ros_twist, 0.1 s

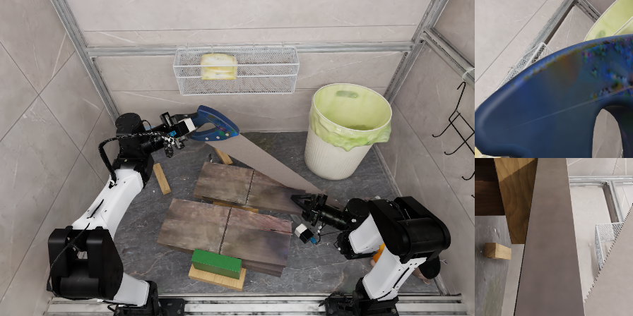R 293 -136 149, 48 88 0, 1 -1 100, 19. L 411 155 395, 54 -84 5, -53 -39 -75, 27. Camera -134 34 876, 64 1 -77, 0 -100 -2

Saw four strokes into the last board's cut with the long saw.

right_twist: {linear: {x: 0.000, y: 0.000, z: 0.000}, angular: {x: 0.00, y: 0.00, z: 0.00}}
right_gripper: {position: 0.000}
left_twist: {linear: {x: -0.004, y: -0.008, z: -0.023}, angular: {x: 0.02, y: 0.11, z: -0.06}}
left_gripper: {position: 0.000}
